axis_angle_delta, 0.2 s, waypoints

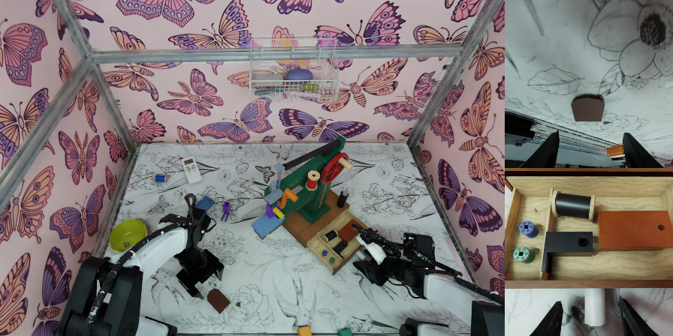R 240 -248 24, 53 44 -73, 64 -77 0, 52. L 153 200 54, -25 -26 -93, 72 -69 0, 62. Camera -108 70 880, 64 1 -77, 0 -100 -2

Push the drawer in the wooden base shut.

right position: 0.6 0.0 0.5; rotation: 0.59 -0.76 -0.26 1.6; gripper: 5.2
left gripper: 6.3
